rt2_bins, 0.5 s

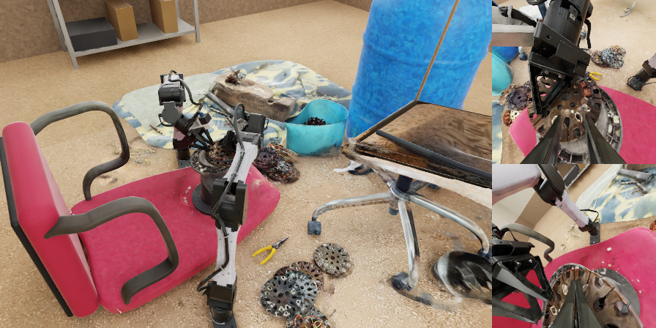R 125 69 334, -47 79 -40, 77 15 -62, 0. L 72 44 347, 65 -45 -60, -62 -78 -9, 30. Camera -88 -1002 1112, 21 75 -63, 96 -27 0

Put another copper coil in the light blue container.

0 128 128 128 128 128 128 255 134 104 123 129 127 132 169
